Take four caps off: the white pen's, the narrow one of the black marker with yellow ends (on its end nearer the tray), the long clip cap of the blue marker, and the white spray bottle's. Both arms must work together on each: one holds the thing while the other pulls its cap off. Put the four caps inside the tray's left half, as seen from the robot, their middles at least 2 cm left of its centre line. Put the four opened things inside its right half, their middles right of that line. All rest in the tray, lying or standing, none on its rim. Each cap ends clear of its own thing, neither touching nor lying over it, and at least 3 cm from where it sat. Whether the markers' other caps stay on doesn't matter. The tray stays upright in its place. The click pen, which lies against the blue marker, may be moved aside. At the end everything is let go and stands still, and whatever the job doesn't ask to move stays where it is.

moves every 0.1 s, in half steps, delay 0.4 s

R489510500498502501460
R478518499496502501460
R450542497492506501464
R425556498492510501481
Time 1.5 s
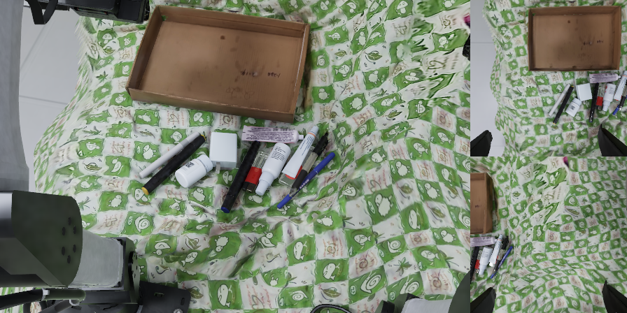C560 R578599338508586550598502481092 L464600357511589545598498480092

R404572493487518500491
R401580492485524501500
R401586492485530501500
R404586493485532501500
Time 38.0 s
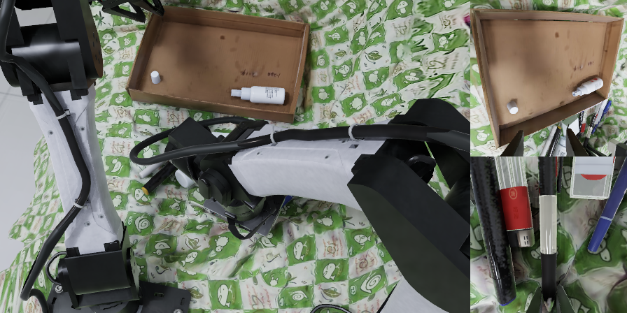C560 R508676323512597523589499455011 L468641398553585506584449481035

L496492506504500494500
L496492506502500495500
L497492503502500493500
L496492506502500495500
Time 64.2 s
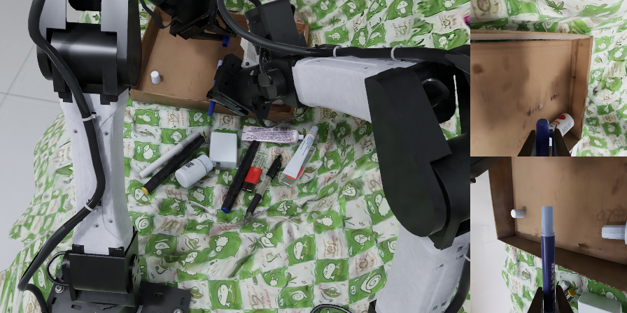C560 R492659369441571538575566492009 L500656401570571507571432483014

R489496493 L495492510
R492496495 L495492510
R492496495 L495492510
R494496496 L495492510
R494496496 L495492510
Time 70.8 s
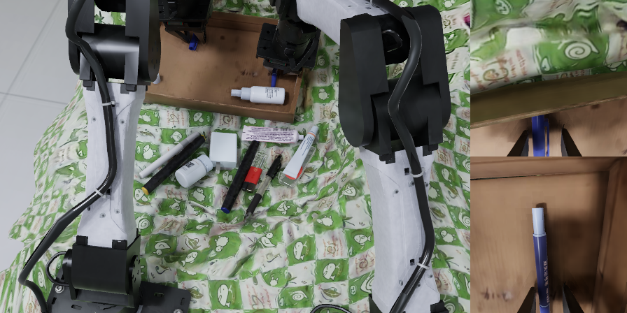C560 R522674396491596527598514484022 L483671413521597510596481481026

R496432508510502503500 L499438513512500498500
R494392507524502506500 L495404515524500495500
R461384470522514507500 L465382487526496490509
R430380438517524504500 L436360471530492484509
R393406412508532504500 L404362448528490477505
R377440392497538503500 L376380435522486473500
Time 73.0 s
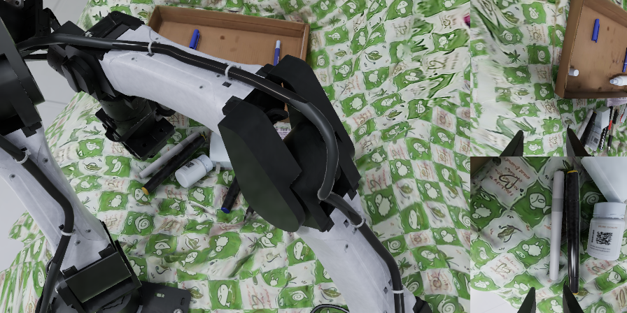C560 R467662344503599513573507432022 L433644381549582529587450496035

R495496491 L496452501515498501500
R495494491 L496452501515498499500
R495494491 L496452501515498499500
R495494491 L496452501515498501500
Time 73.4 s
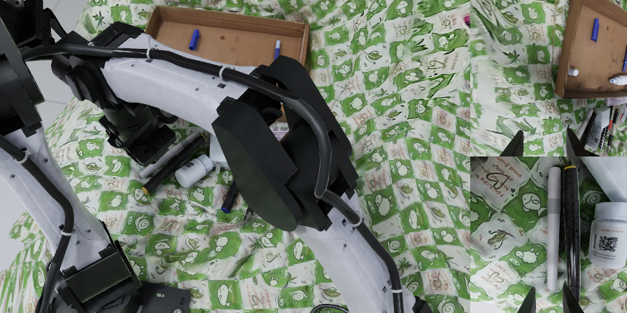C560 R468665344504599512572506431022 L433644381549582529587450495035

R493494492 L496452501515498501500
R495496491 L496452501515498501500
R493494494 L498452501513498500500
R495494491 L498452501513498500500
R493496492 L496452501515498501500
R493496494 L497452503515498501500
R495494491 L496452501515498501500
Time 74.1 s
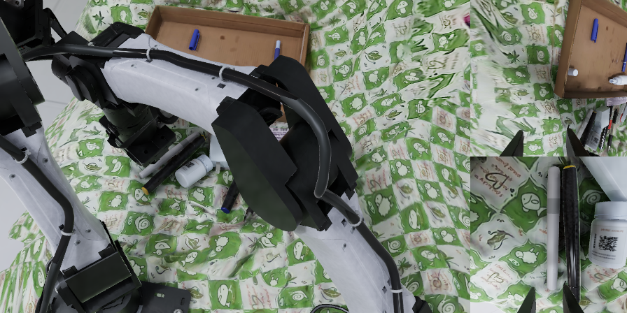C560 R468665344504599512572506431022 L433644381549582530587450495035

R495494491 L496452501515498501500
R495496491 L496452501515498501500
R493496492 L498452501515500499500
R495496491 L498452501513500500500
R495496491 L497452503515498501500
R495496491 L495452504515498501500
R495496491 L495452504515498501500
R495496493 L495452504515498501500
R495496493 L495452504515498501500
R494494496 L495452504515498501500
R494494496 L495452504515498501500
R494506496 L495452504515498501500
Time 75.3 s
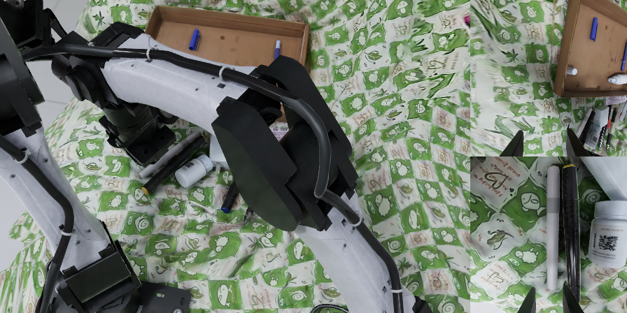C560 R467665344504599512572506430022 L434644380549582529586450495035

R495518498 L495452504515498501500
R497534497 L495452504515498501500
R499544496 L495456504513500501500
R500542496 L497466503511500502500
R502536495 L501484502
R501526497 L502496499
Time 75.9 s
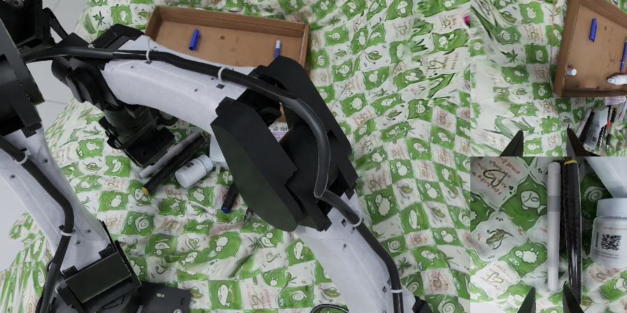C560 R467667344503599512571506430022 L433643380549582530586450495035

R500522500 L501498497
R502518499 L501498497
R501514497 L501498497
R501508497 L501500497
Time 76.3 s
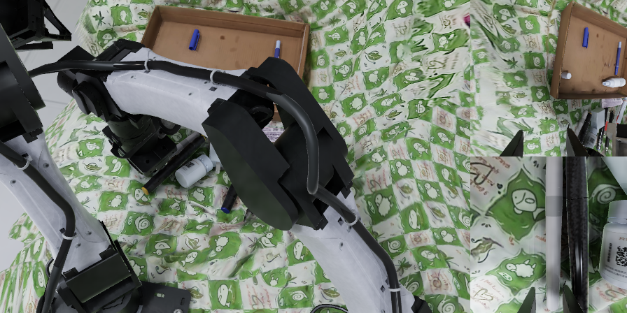C560 R467672343503599512571506430022 L433638381548580535587451493035

R502506499
R500506500 L500500496
R502506499 L500500496
R502506499 L500500496
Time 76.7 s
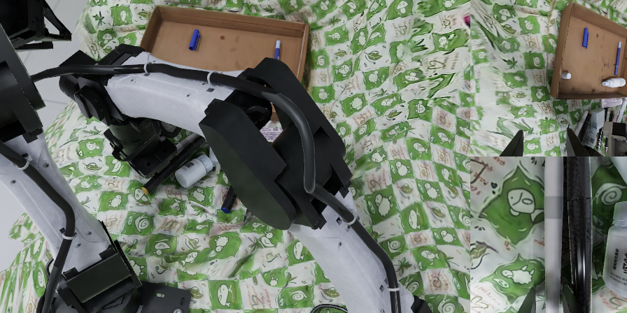C560 R467674343503599512571506430022 L433638381549580535587451493035

R502506499 L503500497
R500506500 L503500497
R500506500 L503500497
R500504500 L503500497
R500504500 L501502497
L501502497
hold
hold
L501502497
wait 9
R502500499498498501495
R502500499498498501495
R500500500498500501493
R500500500500500500493
R498500501501500502493
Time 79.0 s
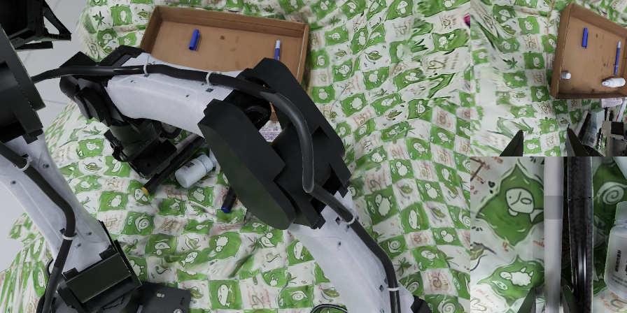C560 R467675343503599511571506430021 L433638381549580535587451493035

R499500503501500502495
R499500503501500502495
R499500503501500502495
R499500503501500502506
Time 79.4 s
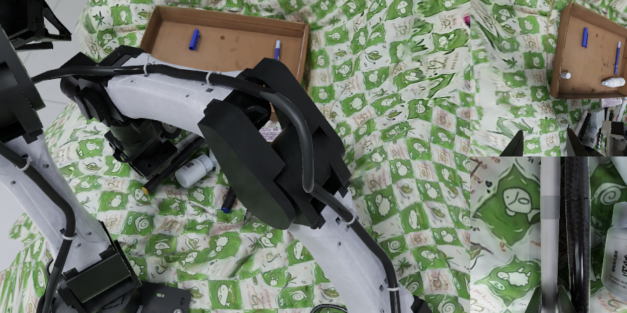C560 R467675343504599511572505431013 L433638381549580535587451493035

hold
hold
R492486507 L515502501497502499495
R485470512 L529502502497504497495
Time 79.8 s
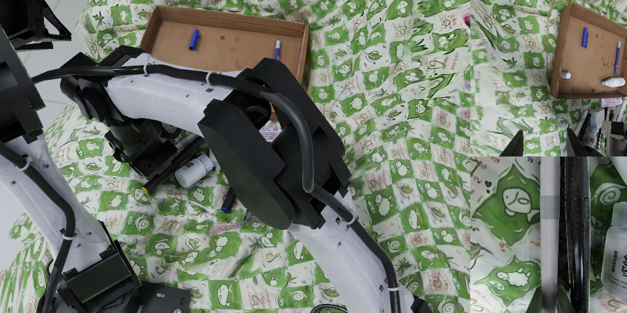C560 R467675343504599511572505431012 L433638381549580535587451493035

R484428514 L569504508493510492500
R483386517504500505500 L606504514489516487500
R506370540524484523500 L639506519485520482500
R532378563540468539500 L653506520482520479500
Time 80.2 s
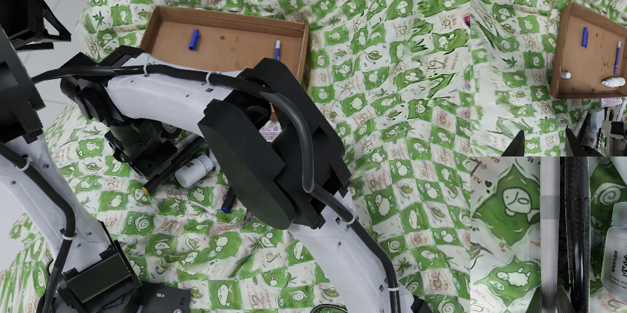C560 R467675343504599511572504431012 L433638381549580535587450493032

R581396574554446553500 L656512517477518479500
R607402588562430562500 L656516519475516477500
R615424575556420560500 L635524520473512480500
R601448554551412556500 L615530521475508484500
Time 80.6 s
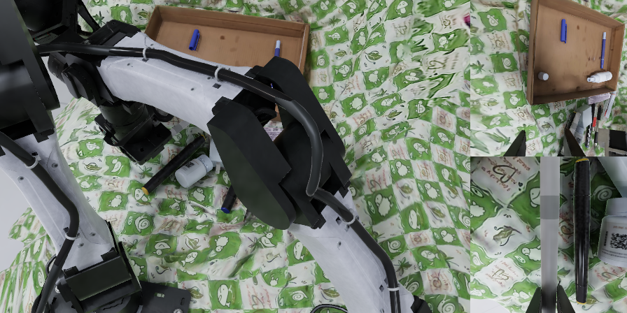C560 R466665345499599514574510434012 L449638383556579526583446485031

R557486521533422537500 L583536522481502490500
R518502496522436524500 L565542521487498494500
R484504485516454513500 L547546519490496495500
R482516487510472505500 L541554506486496497500
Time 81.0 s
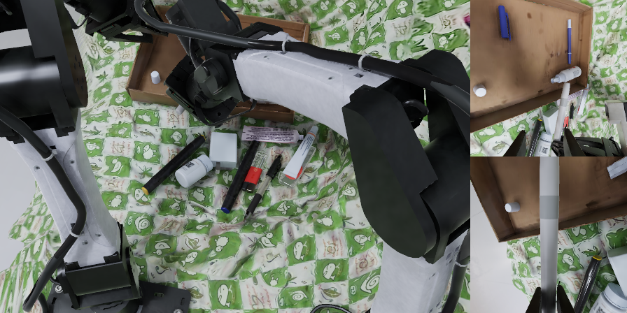C560 R482654362464585539575551459012 L472638384565575513576438480031

R491514493504484500500 L529546502484496497500
R495500498503492501500 L520538501487498499500
R494486500505494502500 L513532501489498500500
R494482502505496502500 L511532502489500500500
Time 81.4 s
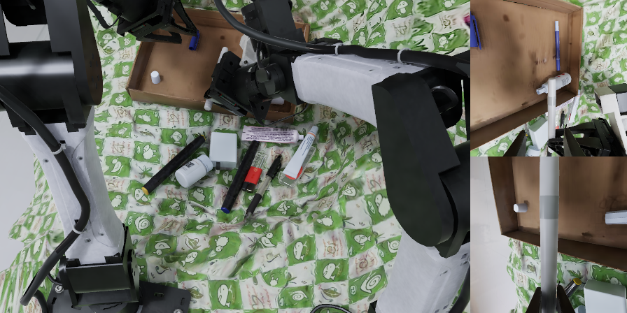C560 R491657367442573536574566488012 L483641387568573509573434480031

R494482502503496503500 L511530502489500500500
R494482502503496503500 L512528504491500499500
R494482502503496503500 L512528504491500499500
R494482502 L511530502491500499500
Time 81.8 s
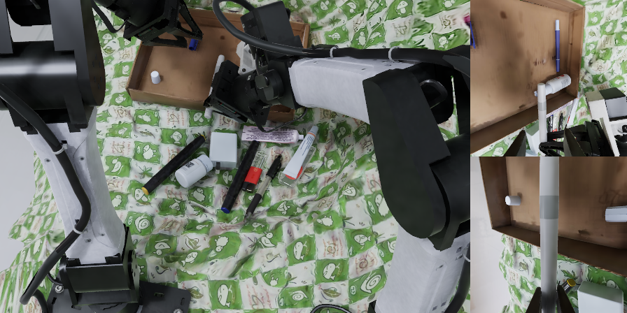C560 R491661366441574533576565492012 L485643386568572509573434482031

R494482502 L511528502491500499500
R495482504 L511528502491500499500
R494482502 L512528504491500499500
R495482504 L512528504491500499500
R495482504 L510528505491500499500
R495482504 L510528505491500499500
R495482504 L510528505491500499500
R495482504 L510528505492500501500
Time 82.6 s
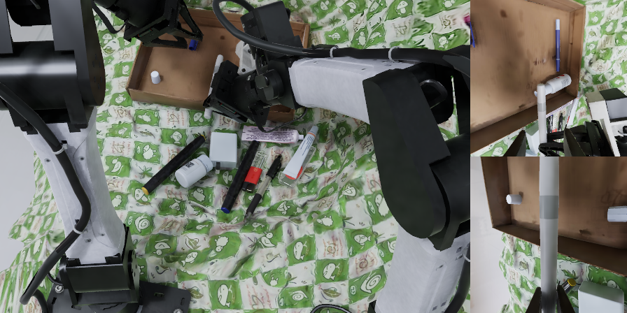C560 R491660365440573532576565493012 L485644386569572509572433483031

R496482506 L510528505492500501500
R496482508505500502500 L510524503494500500500
R496482508505500502500 L508520504
R496482508 L507520502494500500500
R496482508 L507520502494500500500
R496482508 L507520502494500500500
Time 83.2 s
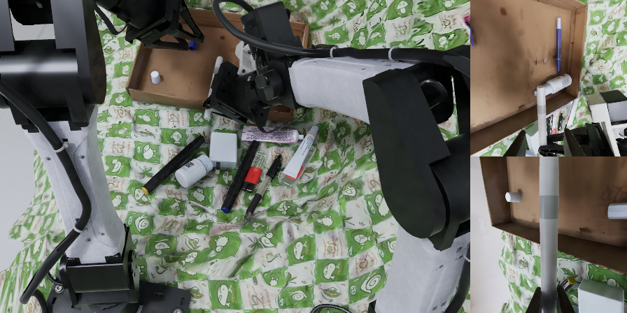C560 R491661365440574531576565493012 L485645386569572508572433484031

R496482508 L507520502494500500500
R496482508 L507520502494502500500
R496484508 L507520502494502500500
R498486505 L507516502
R499490503 L505508502
R499490503 L505506502
R499490503 L505506502
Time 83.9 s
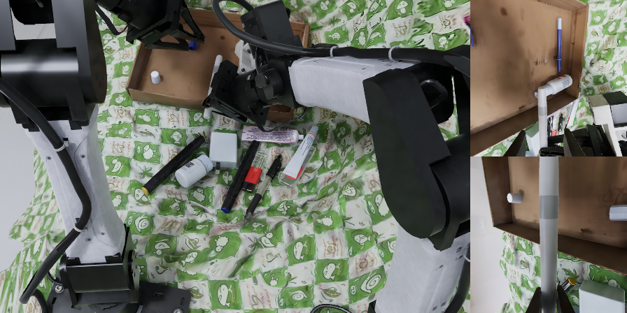C560 R490660365440573532576565493012 L485646387569572507572433485031

R500496500 L514516503
R500500500500500500500 L522528502
L533542503
L537554497496498500500
L537554495494496500500
L533550492490496502500
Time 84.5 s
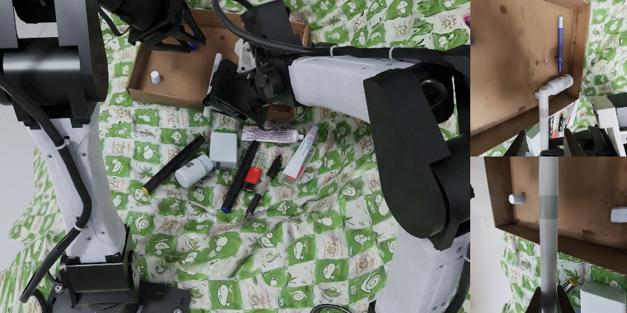C560 R490660366440573532575565493012 L486647387569572507572433484031

L528542496492496501500
L525540497492496501500
L513532495493496503500
L505522496493498503500
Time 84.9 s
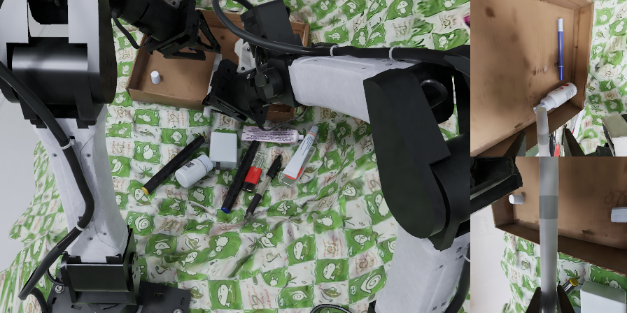C560 R490660366440573532575565493012 L493653388569572508572433482031

L499516498494498502500
L497514499
L497512499
L498512501
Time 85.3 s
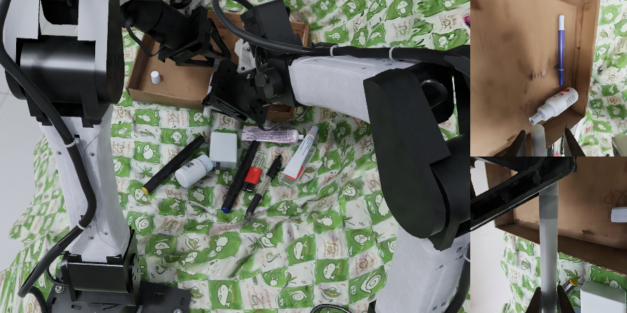C560 R490660366440573532575565493012 L496657388569572507572432483031

L500512500
L500510500
L498510501
L498512501
L498512501
L498512501
L498510501
L498510501
L498508501
L498506501
L498506501
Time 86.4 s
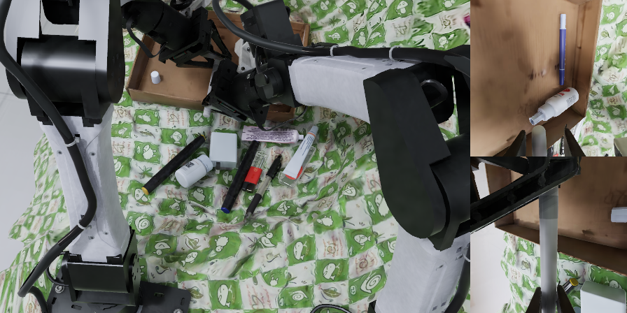C560 R490660366440573532575565493012 L496657387569572507572432484031

L498506501
L498506501
L498506501
L498506501
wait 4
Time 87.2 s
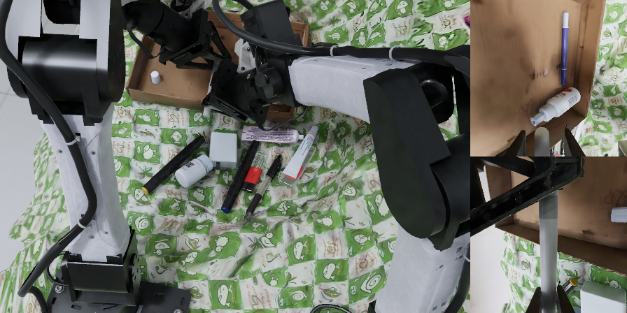C560 R490660366440573532575565493012 L496658387569572506572432485031

L500500500501500502495
L500500500501500502495
L500500500500500500492
L502500499500500500492
L502498499502500499492
L502500499500500500492
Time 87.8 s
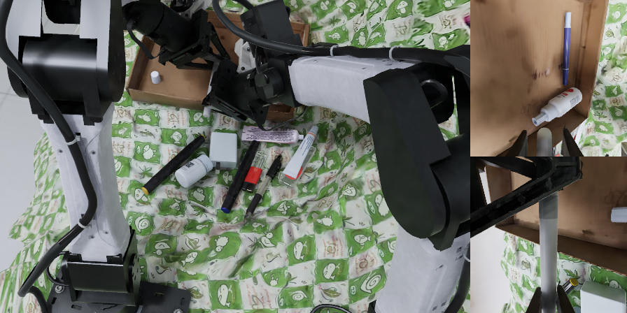C560 R490660366440573532575565493012 L496659387569572506572433486027

L502500499500500500492
L501500497500500500494
L501500497500500500495
L501500497500500500495
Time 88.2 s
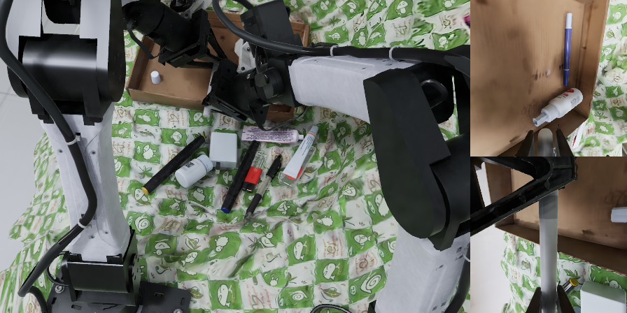C560 R490660366440573532575565493012 L496659388569573507573433486015

L501500497500500500495
L501500497500502500506
hold
L503498507
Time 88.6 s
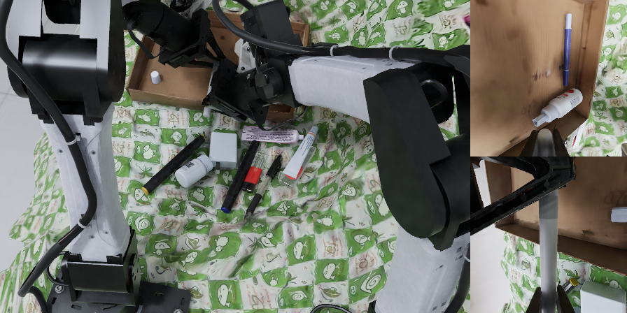C560 R490660366440573532575565493012 L496659388569572507573433486012

L504498518
L506496532
L507494547
R497500497 L505490558
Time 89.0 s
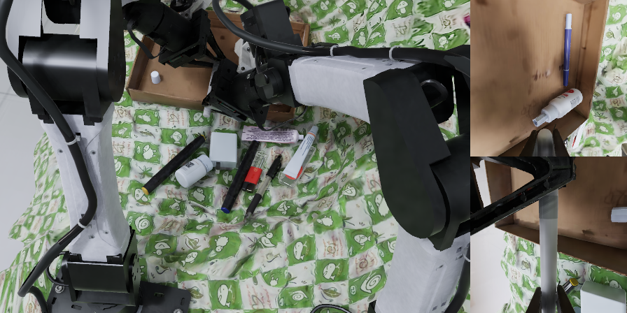C560 R490660366440573532575565493012 L496659388569572507573433486012

R491500493 L501486566509498501500
R490500491 L500486558
R493500494 L500486551
R494500496 L498486548
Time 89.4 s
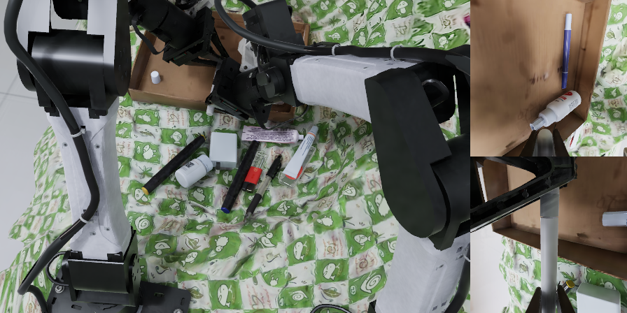C560 R492660366441574533576565492012 L498659390569572503572432487012

R496502495 L499486543
R497500497 L499488530
R496502495 L496488518
R497502497 L497488510
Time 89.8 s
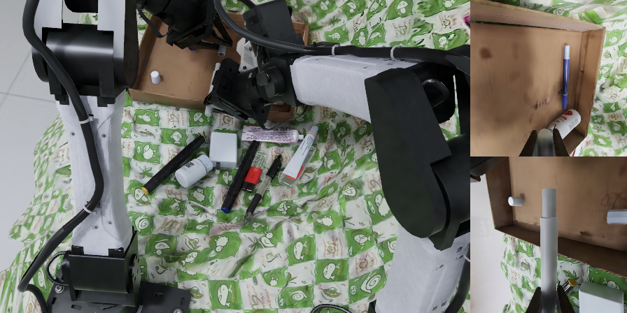C560 R491660366440573532575565492012 L498659398569572506572433485012

R497502497 L497488510
R497502497 L497488510
R497502497 L497488510
R497502497 L497488510
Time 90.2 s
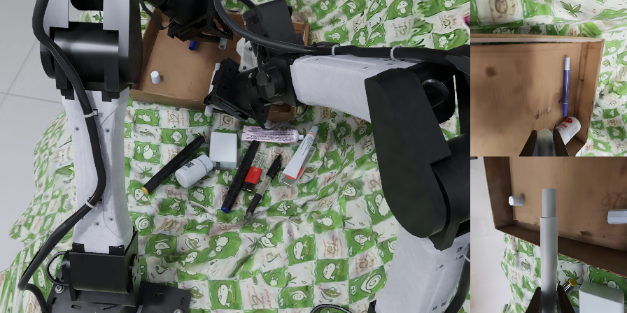C560 R491660366440573532575565493012 L499659403569573506572433485012

R497502497 L497488510
L496492508
L496494506
L497494503
L497494503
L497494503
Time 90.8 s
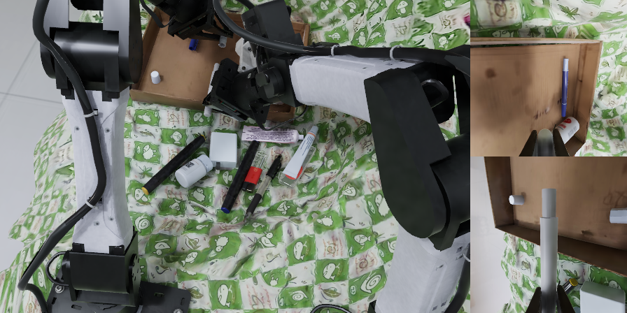C560 R490660366439573532575565493012 L499658403569572507572433485012

L497494503
L497494503
L498494505
L498494505
L498494505
L498496505
L498496505
L499496503
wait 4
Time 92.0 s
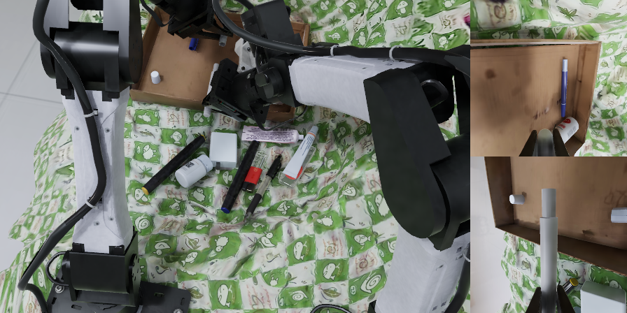C560 R490660366439573532575565493012 L499658403569572507572433485012

R514504510498502494500 L486500503500500506500
R529506519497502486500 L473500502502500510500
R566508550493504470500 L437508502503502526500
R595510584495506459500 L403514502506502540500
R613518620501510446500 L377516503519504561500
R613524631502510437500 L366520496525504578500
R588534627504508437500 L399528482519506574500
R570544619506508440500 L429528482518504566500
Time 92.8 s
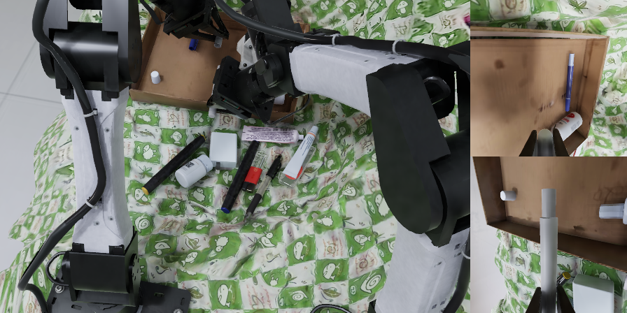C560 R494659367445579527580559491012 L495658402563577505577438487012

R552564577496506455500 L457528488509504546500
R538578539488504468500 L476532488500504528500
R528570513489504481500 L487524494499504515500
R520556508493504488500 L490528495499502509500
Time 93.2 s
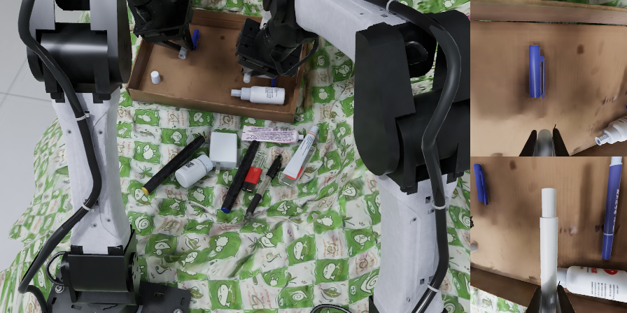C560 R508661386470591528593534486012 L478665401535593510593466484012

R515534507497504493500 L493528494500502506500
R513526506498502494500 L496526489498502505500
R513526501496502495500 L497522486495502504500
R513526501496502495500 L498518488
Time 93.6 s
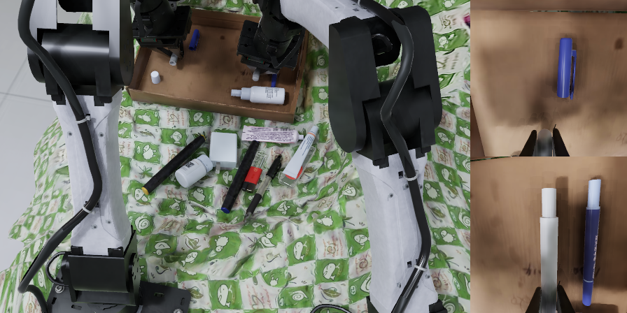C560 R512670392484596525597520485012 L475669401523597511596480483012

R513526501496504495514 L498518488497504503514
R513526501496504495513 L498516488497504503513
R513526500496504495507 L498516488497504503507
R515526499496504495500 L500516487
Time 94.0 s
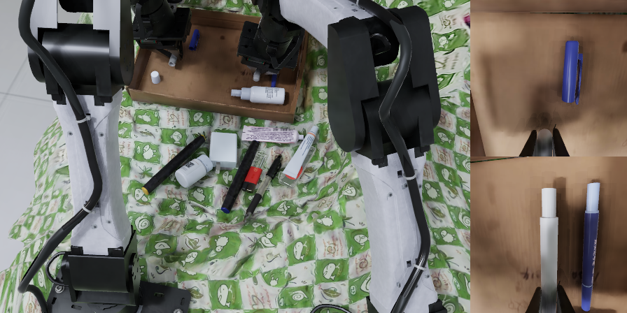C560 R512671393485595525597520485012 L474670401522597512597481483012

R515526499493504494500 L498516488
R516528496493504494500 L498516488
R514528497493504494500 L498516488
R514528497493504494500 L498516488
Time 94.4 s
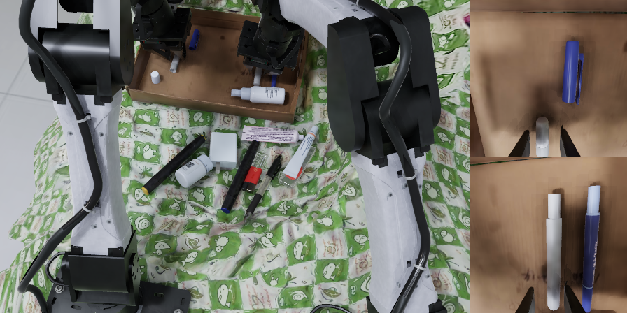C560 R512671394484595526597520485024 L474670401522597512597481483024

R514528497493504494500 L498516488
R514526497493504494500 L498516488
R514528497494504496500 L498516488
R512522498494502496500 L498516488
R512518498495502498500 L499512492
R510518498495502498500 L500506496
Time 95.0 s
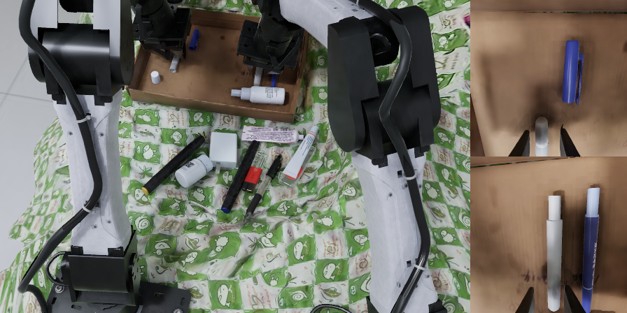C560 R512671394485595526597519485024 L474670401522597512597481483024

R510518498495502498500 L501504497
R512518498495502498500 L502504499
R510516498497502497500 L502502499
R510516498497504497500
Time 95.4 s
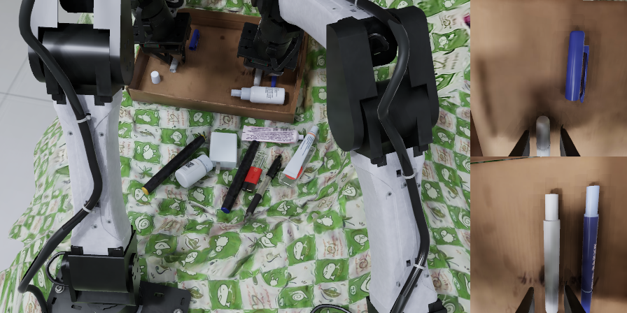C560 R513672394485596526597519485024 L474672400521597510597481482024

R512516498495504498500
R512516498495502498500
R510516498497502497500
R510516498497504497500
R512516498495504498500
R512516498495502498500
R510516498497502497500
R510516498497502497500
R512516498495504498500
R512516498495504498500
R510516498495504498500
R510516498497502497500
R510516498497504497500
R510516498495502498500
R512516498495502498500
R510502503497504497500 L502488506
R506490511 L502476510
R505450509506504500500 L499438513510498498500
R507418506518504504500 L496400517522498496500
R485412465514512503506 L468376501528494490511
R460404432511520502506 L441352486532490482511
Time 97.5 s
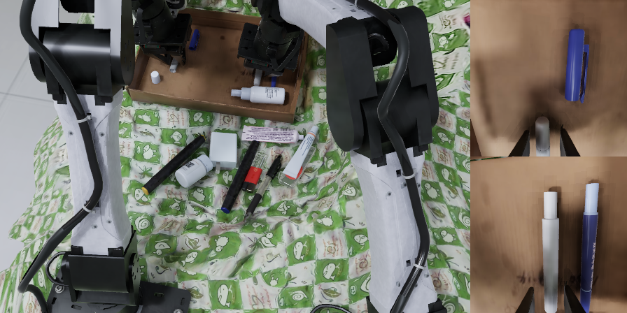C560 R513672393486596525597518485024 L474672400520597509596482481024

R429426401502528499500 L404362461526486473506
R414458385492536496500 L375386446519484465500
R419484374485542495500 L371408433513484461500
R428490375483548494500 L379414432517488460500
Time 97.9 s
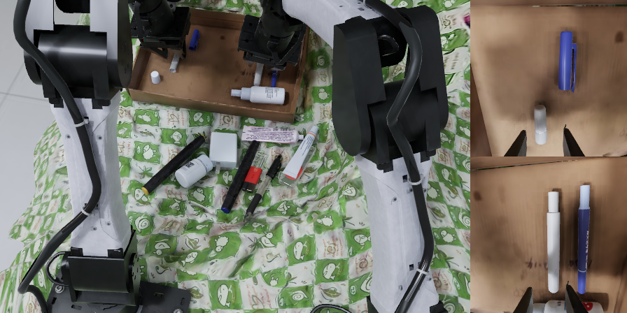C560 R512664391486595528597519484028 L473665399522597514596481481032

R431484378485550495500 L397412442522492462500
R429476383488552496500 L411410450526496467500
R428472386489552500500 L440418471527500475500
R421468391492552501500 L457420494530502484500
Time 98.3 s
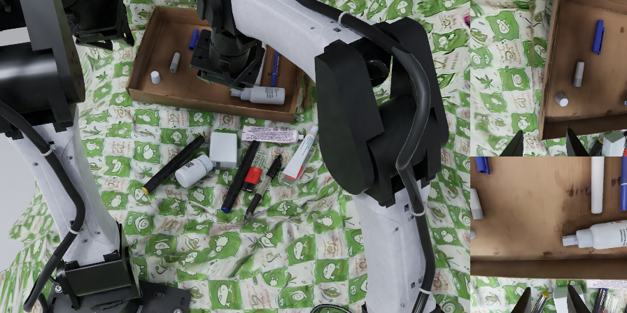C560 R495658371491596525595516474029 L450651390533592522594468493035

R426472415495548504500 L481434507527504492500
R436484430497542503500 L495448508521504494500
R465518462496534501500 L499456509516500496500
R484546485496526500500 L496458508514498497500
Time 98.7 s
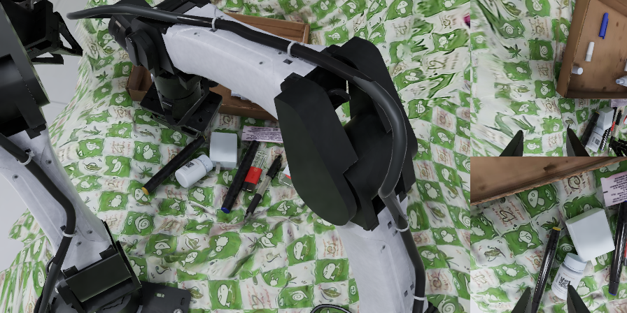C560 R481658348500599514590506457029 L434645380546585527588453499035

R499560498497518497500 L496458506512498498500
R510564498493512494500 L496458506512498498500
R513550495493508492500 L494458507513498500500
R511534496495506493500 L494458507513498500500
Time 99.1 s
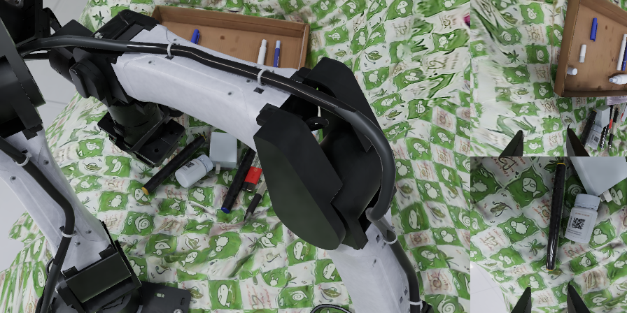C560 R470655337499599513582508444029 L433643380548582530587451494035

R509524497496506495500 L494460507513498500500
R511522496496506495500 L494458507513496500500
R511522496496506495500 L494460507513496500500
R511520496496506495500 L494460507512496498500
